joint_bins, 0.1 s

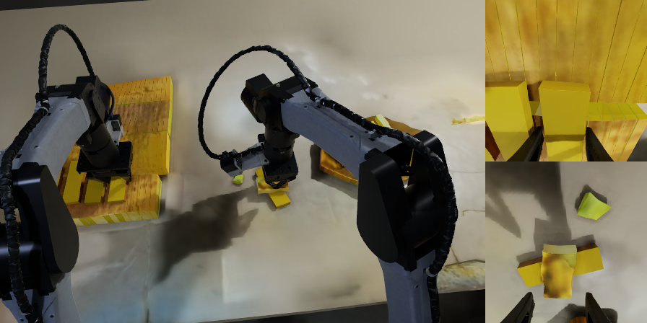R joints 22 124 103 -69 0 -69, 389 -92 59, 0 -1 -100, 100 3 0, 51. L joints 0 126 105 -69 0 2, 424 249 55, 0 0 -100, -4 -100 0, 44. Camera 23 22 707, 53 -6 -84, -12 -99 0

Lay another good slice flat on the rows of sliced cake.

129 128 125 130 128 129 140 128 128 128 128 128 128 122
